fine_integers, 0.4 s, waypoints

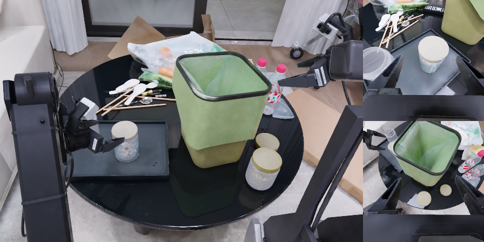R 410 -92 376, 55 61 -58, 74 -67 0, 100. L 434 356 143, 72 -55 -42, -61 -80 0, 100. Camera -130 191 719, 73 -5 -68, -1 -100 6
41025,-9156,37563,-22836,-10138,-11863,9972,43438,35605,14297,22677,-7650,14461,10007

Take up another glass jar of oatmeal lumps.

41026,-9154,37563,-22790,-10130,-11952,10078,42919,34438,14299,22607,-7732,14459,10100
